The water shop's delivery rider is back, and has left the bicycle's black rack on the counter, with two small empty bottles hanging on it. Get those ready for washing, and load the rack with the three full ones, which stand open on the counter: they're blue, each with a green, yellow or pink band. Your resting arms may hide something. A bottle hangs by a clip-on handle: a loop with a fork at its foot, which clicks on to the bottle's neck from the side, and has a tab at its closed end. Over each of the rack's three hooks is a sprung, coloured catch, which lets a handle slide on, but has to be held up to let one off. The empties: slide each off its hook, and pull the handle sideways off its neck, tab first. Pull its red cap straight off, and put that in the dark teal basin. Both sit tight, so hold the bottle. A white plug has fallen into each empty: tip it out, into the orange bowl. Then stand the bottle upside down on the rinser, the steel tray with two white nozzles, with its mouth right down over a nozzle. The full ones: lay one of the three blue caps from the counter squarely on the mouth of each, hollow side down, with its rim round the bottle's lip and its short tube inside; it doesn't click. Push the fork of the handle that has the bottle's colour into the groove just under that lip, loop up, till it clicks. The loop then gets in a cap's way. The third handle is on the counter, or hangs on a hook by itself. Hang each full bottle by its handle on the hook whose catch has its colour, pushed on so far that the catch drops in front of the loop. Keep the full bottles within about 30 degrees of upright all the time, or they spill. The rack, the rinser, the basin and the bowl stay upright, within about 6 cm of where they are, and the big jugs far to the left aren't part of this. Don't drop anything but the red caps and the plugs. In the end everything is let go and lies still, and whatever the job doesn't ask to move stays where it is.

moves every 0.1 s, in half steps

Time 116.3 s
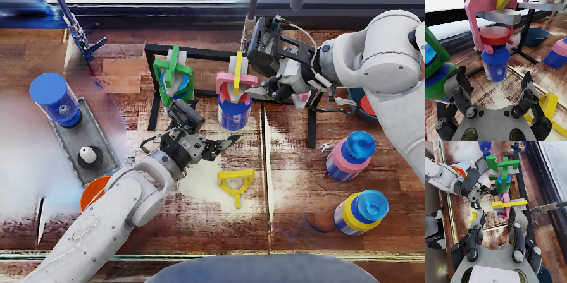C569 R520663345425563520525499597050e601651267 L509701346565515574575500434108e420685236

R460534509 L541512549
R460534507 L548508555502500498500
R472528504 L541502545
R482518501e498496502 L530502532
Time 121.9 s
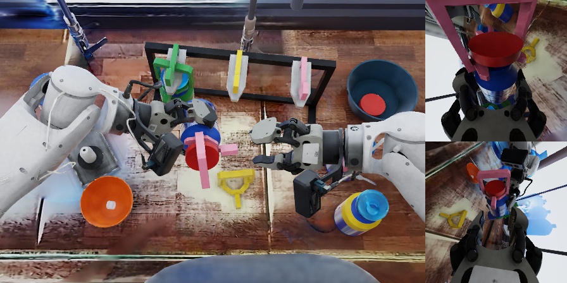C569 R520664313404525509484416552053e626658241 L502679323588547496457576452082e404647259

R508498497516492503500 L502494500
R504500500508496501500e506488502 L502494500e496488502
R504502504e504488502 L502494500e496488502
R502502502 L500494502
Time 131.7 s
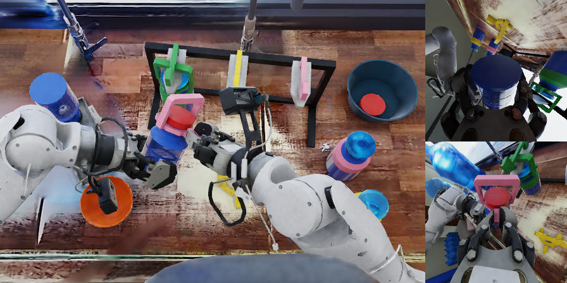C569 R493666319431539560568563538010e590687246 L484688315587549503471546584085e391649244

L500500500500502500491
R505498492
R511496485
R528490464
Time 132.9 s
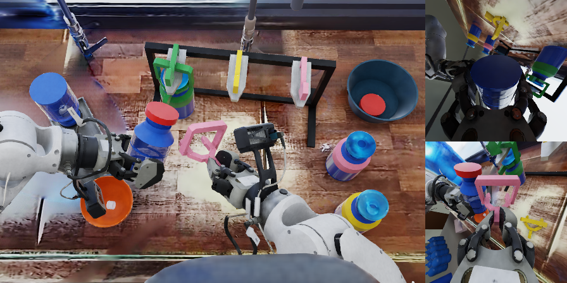C569 R503677310440543568578551537010e597691233 L478683314586550512462545581085e386643237

R484582505503506482490 L484490499506478500490
R482580503503506482490 L488494497504478502490
R482578503505508480490e471516488 L488492497504476502490
R480580501504510476490e459520485 L486492499506474500490
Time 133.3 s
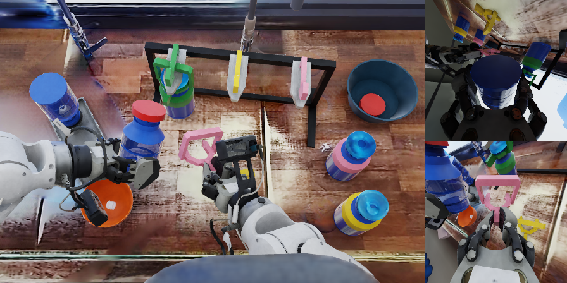C569 R501691313451547574587537534010e593694231 L474683315581550530447542574085e382639230

R478568495501506482490 L488494497504478500490
R474564494503506480490 L488494495504476502490
R476568498508512471490 L486490499506470502490
R475550492505506480490e451520479 L492492495504482500490
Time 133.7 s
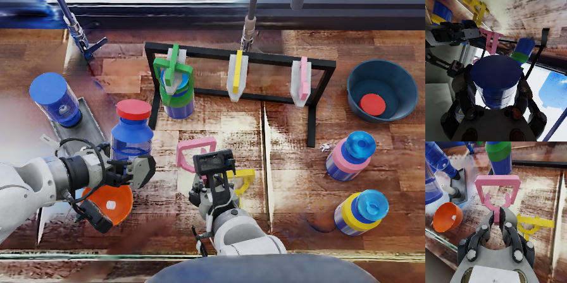C569 R497703313464550579593521529010e586696231 L470682316573550546433539563085e379635222

R471544488507506480490e442524470 L492494495504480500490
R473556488506514476490 L484494501506470502490
R465566480504510474490 L482494495506468502490
R471554486507506478490e442514474 L484494493506466502490
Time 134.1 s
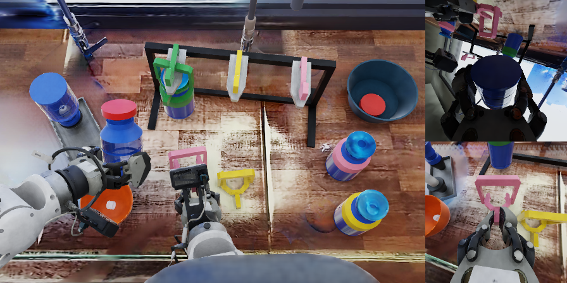C569 R492712312479549585597503522010e576699228 L466681317560549563420536548085e378632218

R483546491503504486490e455518451 L484494495504466502490
R489554487 L487494493504468502490
R498540494 L490494495504476500490
R502532496e483508457 L498496494504484500490
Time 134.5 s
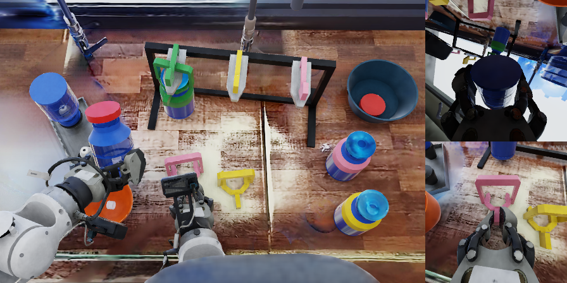C569 R491718311482549585598499521010e571701222 L462680317545548575411534532085e377631216

R502518498500500500525e483508463 L498498498502490500490
R503518492496502500525 L508496495
R502512494498500498520 L506496498
R502506498 L506496500
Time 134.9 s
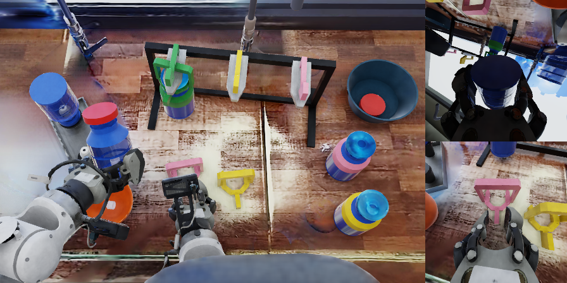C569 R491720311482549585598499521033e568702218 L461681316541548577410533528085e377631216

R500506498 L506496500
R500506498 L506496500
R500506496 L504496500
R501494490 L504496500
R503484482 L504496500
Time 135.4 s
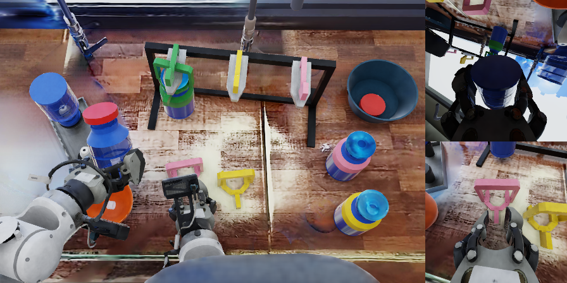C569 R491719310483549585598499521033e568702217 L461681316541548577410533528085e377631216

R504460476496496502500e492504466 L504496500
R506444472492492503500e492504464 L504496500
R507446478492494507500 L504496500
R502442498490484507500 L504496500
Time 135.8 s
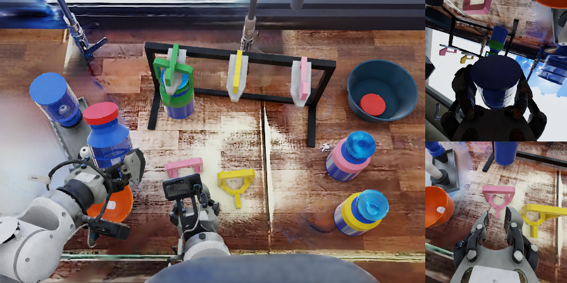C569 R491709306476553581596502527033e568702214 L461680316542548577410533528085e377631216

R503438512484476507500
R509440521490484507500e500494532
R508440526490482507500e492492537
R499440522484476507500
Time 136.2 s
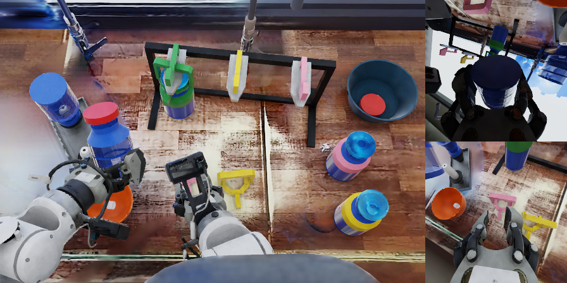C569 R491701308463559572591508540033e568701220 L462680316542548577410533528085e377631216

R506438528490484507500
R504440526490482507500
R497438522485476509500
R504444526488482507500 Le500490502
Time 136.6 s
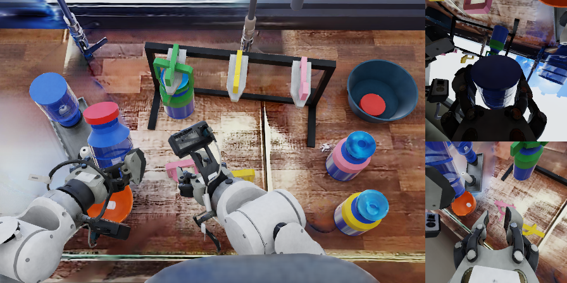C569 R491687313448563557582519554033e566696234 L462680316542547577410534528085e377631216

R496444526490484507500e509462578 Le500490502
R484440523486478507500e529446598
R494448526490484503500
R490450527492486501500
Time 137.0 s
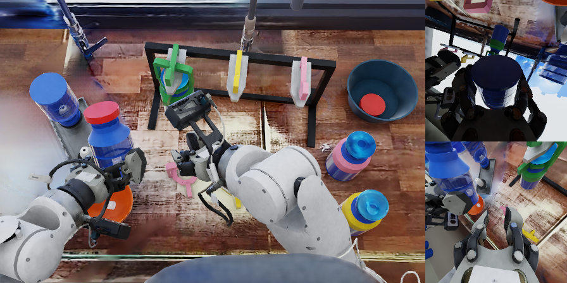C569 R489677316439564546574527562033e568689247 L462680317542547577410534528085e377630217

R473448520488482503500e521432579
R480450523492486503500
R476454524492488501540
R459454517488484503540e488436553
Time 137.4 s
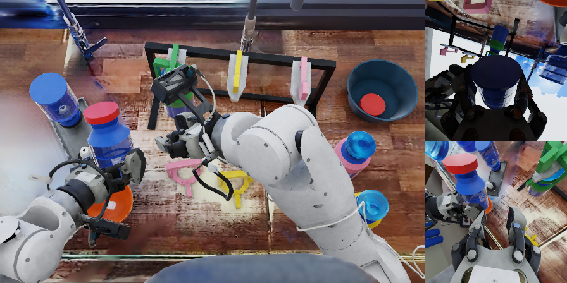C569 R483668319432566533565534568045e569678260 L462680316542547577410534528085e377630217

R457450517492486503540
R457456517494488502524
R453460509492488503513
R458464509492490503500e490440533
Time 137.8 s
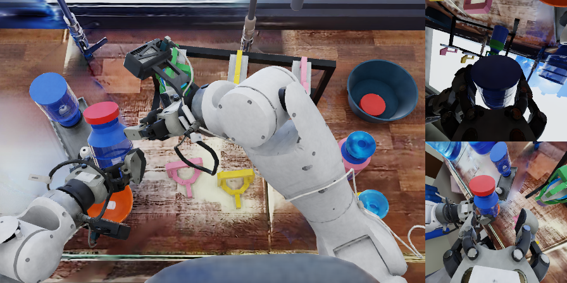C569 R473657322427565521556541572088e563666268 L462680316542547577410534528085e377630217

R466472506494492500500e506442532
R483486513
R485490509498498498500
R482490503
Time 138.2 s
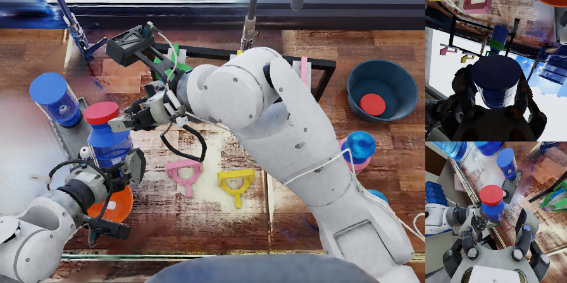C569 R468653323426565517554542573089e563658272 L462680316542547577410534528085e377630217

R484490503496498500500e513466515
R488492503e521462517
R499500510500500496500
R496500506
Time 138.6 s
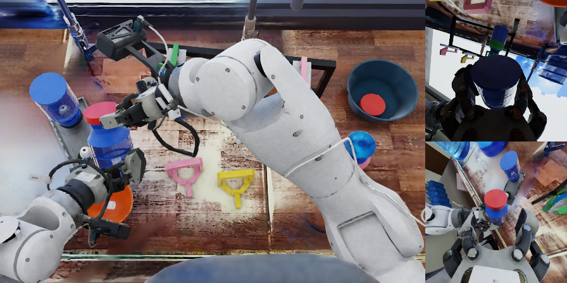C569 R466651323425565515552543573089e564653274 L462680316542547577410534528085e377630217

R492498503498498500500
R490496501e513470509
R496498502e521468511
R509504509
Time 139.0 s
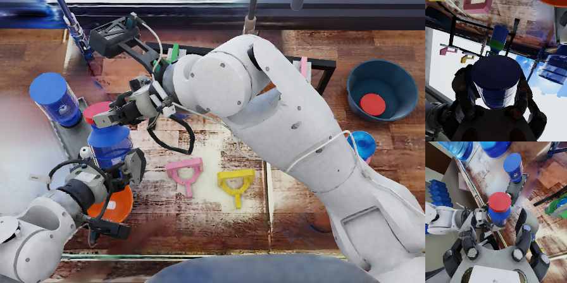C569 R463650323424564514551544574089e565649275 L462680316542547577410534528085e377630217

R507508508
R502508504
R502506502
R502506502
R502506502
R502506502
R502506502
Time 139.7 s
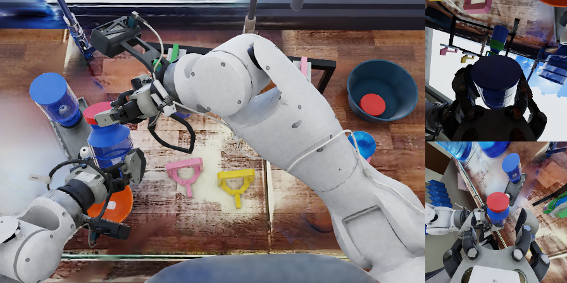C569 R464650324425564514551544574089e566649275 L462680316542547577410534528085e377630217

R502506502
R502502500
hold
hold
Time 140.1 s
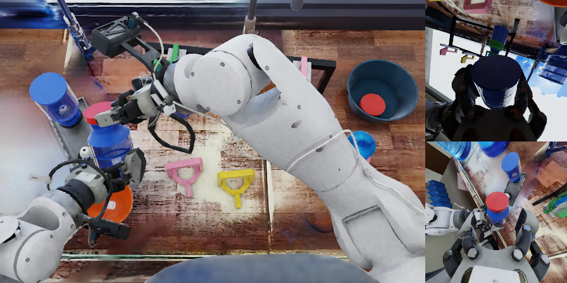C569 R464650324425565514552544574089e565649275 L462680316542547577410534528085e377630217

hold
R482516503
R462532507500498498500
R446546508
R442550506
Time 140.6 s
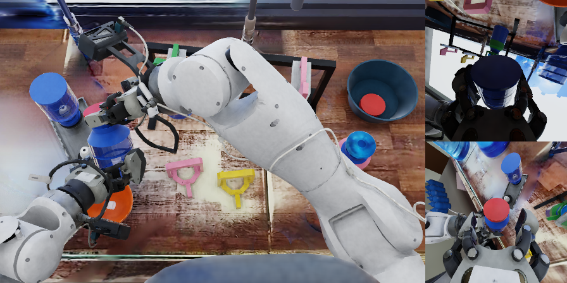C569 R458655325425565514552543574089e561649275 L462680316542547577410534528085e377630217

R456538503e476494498
R472528500e486492501
R490512503502500498465
R496504500500500500465
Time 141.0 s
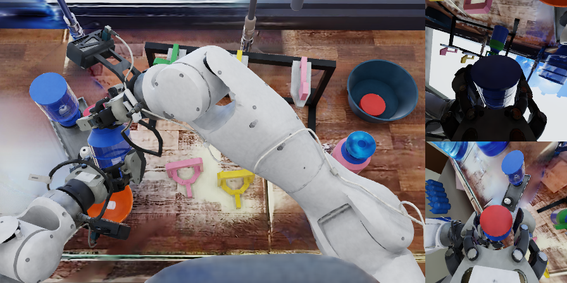C569 R452661326426565514552543574078e558648275 L462680316542547577410534528085e377630217

R496498498500500500475
R498498500500500500490
R498498500500500500490
R500500500500500500490
R498496502 L500502498
R498492504 L500504496
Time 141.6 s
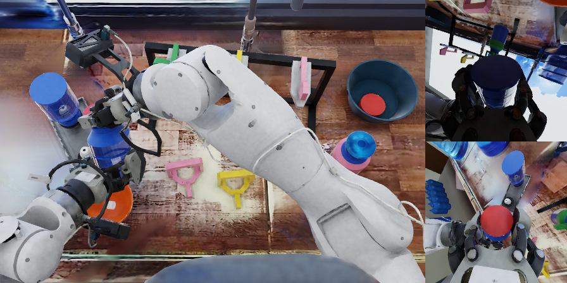C569 R452661326426565513552543574064e557647275 L462680317542547578410533528085e377630216

R497482512 L501512492
R497474518 L503518488
R514464531504504502490 L509524479497498492490
R531458540506506504490 L514530473497496486490
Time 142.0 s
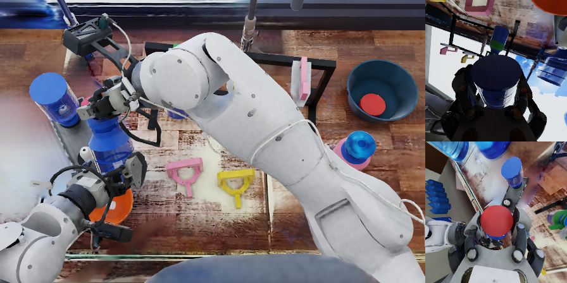C569 R452657328426566514552543574064e556644275 L462681315542545579411535528085e377630216

R554476532508506501490 L511518481501492482490
R570490525508508501490e567508506 L511512485501488478490
R578498521508510501490e574516503 L511510485498488476490
R553504516504506500490 L509510489499494486490
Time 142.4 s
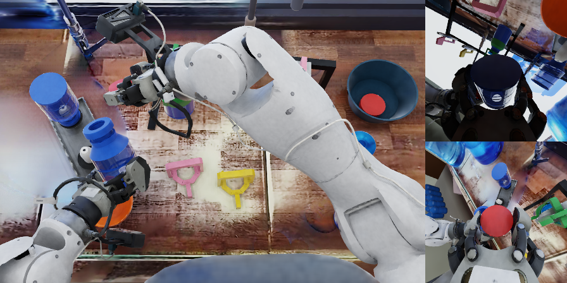C569 R465653334426564522555540573064e568645276 L464683313542538583415549521085e377632216

R551504515504506500490 L509508491499494486490
R559498514506506502490 L511506491501490480490
R576498521508508501490 L513508487500490476490
R553500514506506502490 L509510487499494486490
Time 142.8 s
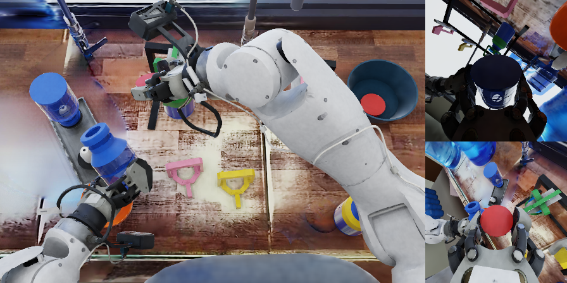C569 R476653337427562527558537573064e577648275 L465684311541531586421559517084e378634217

R551500515506506502490 L509510489499494486490
R561498516506508502490 L511508489501490480490
R578498523508510501490 L513512487500490476490
R551500515506506502490 L509512489499494486490
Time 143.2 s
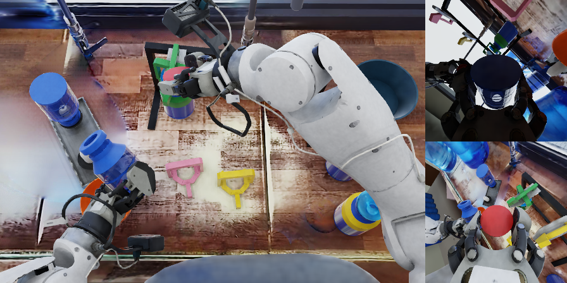C569 R488653340428560533561534571064e586650273 L467684310539524589428569513084e378638218

R551500513506506502490 L507514491499492486490
R561498514506506502490 L507512491501490480490
R578498523508510501490 L513516487500490476490
R551498517504508500490 L507514491499494486490
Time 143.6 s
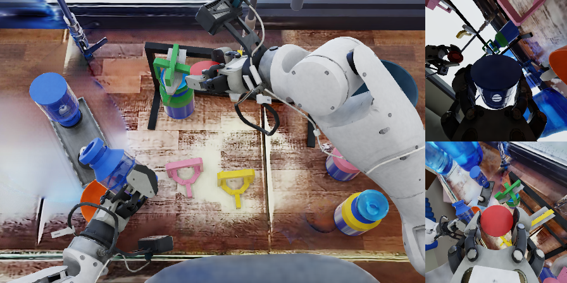C569 R499653343429558539564532570064e594652270 L468686309536518592437577509084e380642219

R551500513504506500490 L509516489499494486490
R561498514508506501490 L507514491501490480490
R578498521508510501490 L513520487501488478490
R551500513504506502490 L509516491499494486490
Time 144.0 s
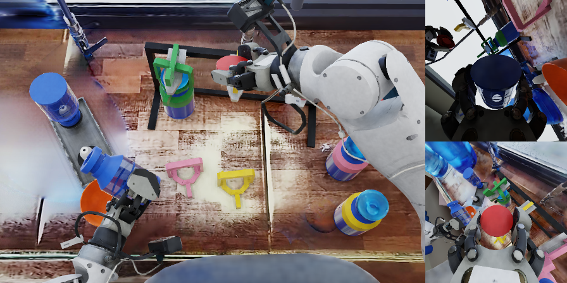C569 R511653346431556545567529568064e601654266 L469688307531513594447585506084e382648221

R551498513506506502490 L511516489499494486490
R561498514508506501490 L509516491501490480490
R578498521508510501490 L515522487500490476490
R551500513504506500490 L509516491501494486490
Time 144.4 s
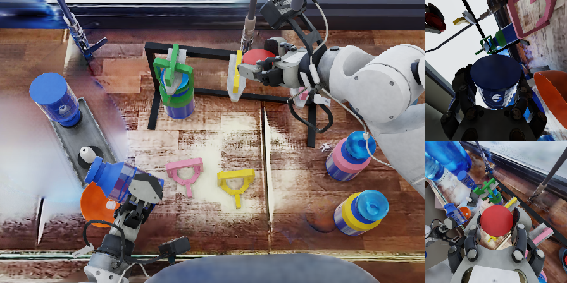C569 R522652349432554551570526566064e607655262 L471690306527508596458591504084e384655222

R549500511504506500490 L509518491501494486490
R561500514506506502490 L509518491501490480490
R577502519508510501490 L513524487501490478490
R551504513504506502490 L509516489501494486490
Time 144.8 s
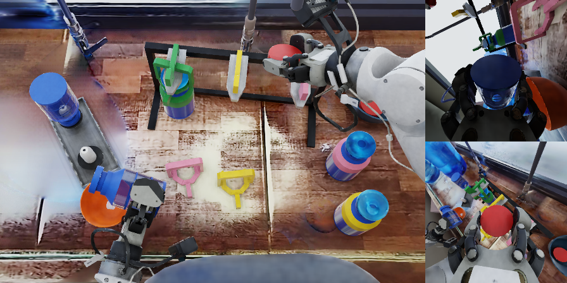C569 R532652351434551555573524564064e612655258 L472693305521503598469595503084e387660223

R549506511504504502490 L507514491499496486490
R561508514506506502490 L507510491499494478490
R577514519506510500490 L509512491498492476490
R577520517506510500490 L508508493498494476490
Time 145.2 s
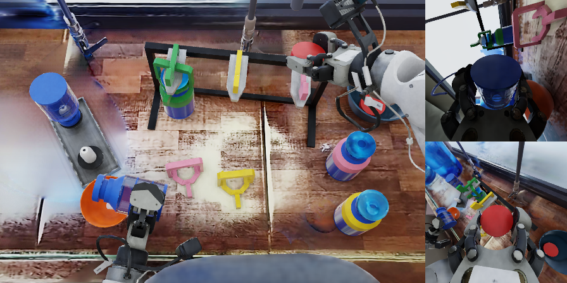C569 R544654354436548560575522562064e617656253 L473695303517501599485599502084e390665223

R577524515506510502490 L506504496498498474490
R575528515506508502490e520518467 L502502496496498474490
R573532513504508502490e516520469 L502498496494500474490
R571536511504508502490 L502492496496502474490
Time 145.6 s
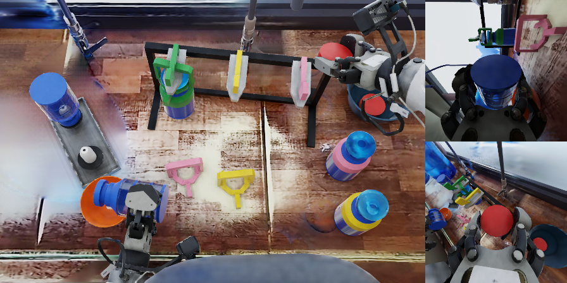C569 R556658356438545565577520560064e621659248 L473695303515501599501600499084e391667222

R569538511504508500490 L502490498496502474490
R569544511504508500490 L500492498494502474490
R567546510504506500490 L500490498496502474490
R567550508504506500490 L500490498496502476490
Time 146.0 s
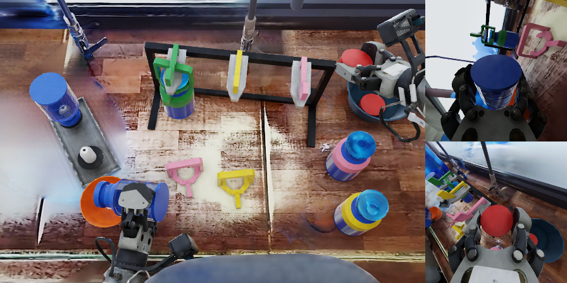C569 R570666359441541569580518558064e625660241 L472693302516500599522597496084e390665221

R542532505 L502494498497502486490
R542536503500506500490 L500492498497502484490
R548538505504506502490 L496492498497504478490
R565554508504506500490 L494490498496504476490e491492483
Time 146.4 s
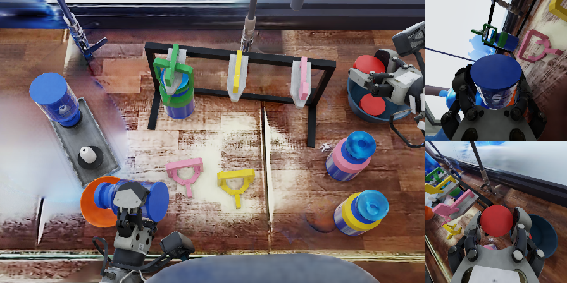C569 R578672360443539572581517556064e626661238 L472692302518501598534594493084e389664220

R544538503 L496494498497502486490e495498484
R542536503500506500490 L496494498497500484490
R549538507504506502490 L492492501496502476490
R563554506502506500490 L490490501496504474490
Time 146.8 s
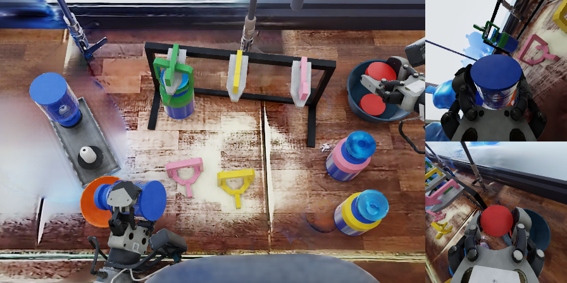C569 R586679361444537574583516554064e627662236 L470691302519501598547588490084e387663218

R544538503 L494492500497502486490
R542536505502504500490e494516496 L494492500497502486490
R549540507506504502490e490518497 L492490501497502478490e493492480
R559556506502506502490 L488488501496502476490e492492476
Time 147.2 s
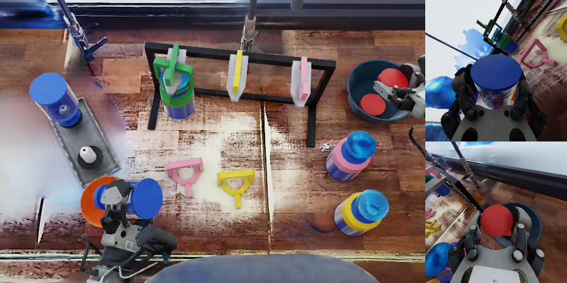C569 R596687362446535577584514552064e626664235 L469690303520501598558580487084e386660217

R538538503 L492494499497502484490
R536536506502506502490 L492494501497502484490
R543542509504504502490 L490492501496502476490
R553558509502506502490 L488488501496502474490e493490478
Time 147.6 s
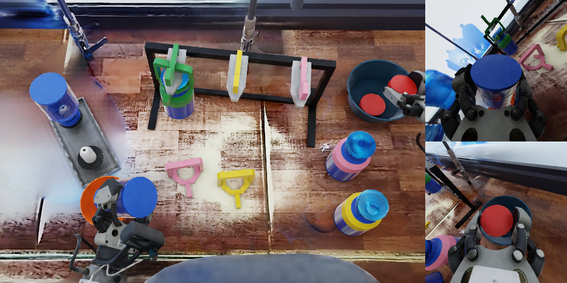C569 R606696363449533579586514550064e624666236 L466689303521501598571569484084e384657214

R528556522 L482490503494504470490e490488471
R500558534 L474492504491502462490
R488534525 L480494503497500478490
R493510511500500502526 L484494501497502478490
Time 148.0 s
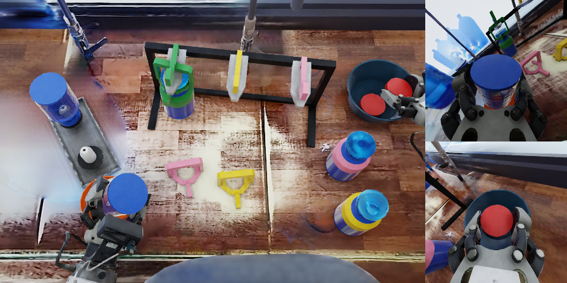C569 R608705368450533580586514548067e619668242 L462688304523501597583552480084e382654210

R498498502502500500526 L476496504492504466490
R502490496500500500519 L468496506491502462490e492484464
R505480490 L466494506492502464490e495488462
R509474487 L474498504494500476490
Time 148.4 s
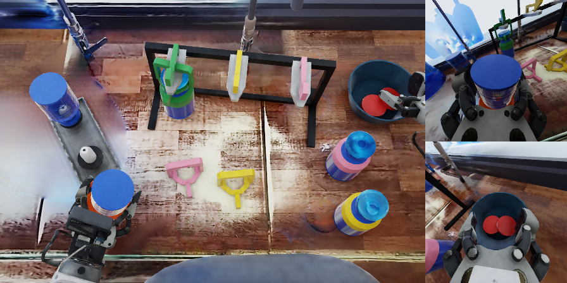C569 R608702367450532580586514548088e620667241 L457687305525502597593528475084e381651205

R509476487 L486498501499500488490
R507482489 L496500500499502492490
R505486492
R506488494 L498498500500500496490
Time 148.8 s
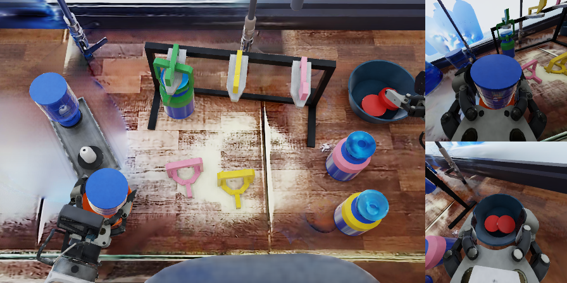C569 R609698365450532580586514548088e623666238 L455688305525502597594523475084e381650204

R504490494 L498496498
R506490494 L500496498
R504490494 L500496500500502496490e503506486
R504490494 Le503508484
